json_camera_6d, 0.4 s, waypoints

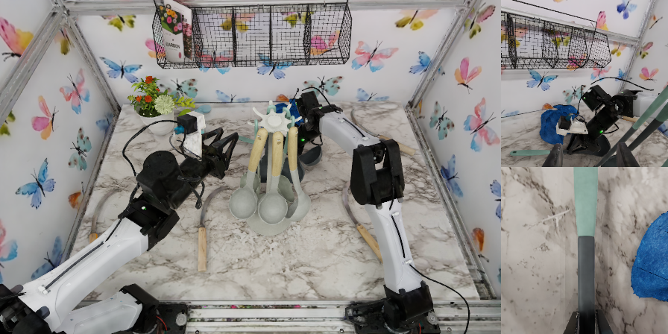R 103 -61 1016, -51 34 79, 35 -76 55, 12. L -56 -72 665, 57 -70 43, 79 32 -51, 37. Camera 835, -2 -56 -83
{"right": {"position": [0.103, -0.061, 1.016], "rotation": [-0.787, -0.556, -0.269, 0.346, -0.758, 0.553], "gripper": 0.012}, "left": {"position": [-0.056, -0.072, 0.665], "rotation": [-0.220, -0.635, -0.741, 0.795, 0.323, -0.513], "gripper": 0.037}}

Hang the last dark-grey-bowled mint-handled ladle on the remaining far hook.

{"right": {"position": [0.117, -0.104, 0.971], "rotation": [-0.677, -0.534, -0.506, 0.245, -0.812, 0.529], "gripper": 0.000}, "left": {"position": [-0.056, -0.113, 0.693], "rotation": [-0.404, -0.546, -0.734, 0.759, 0.247, -0.602], "gripper": 0.038}}
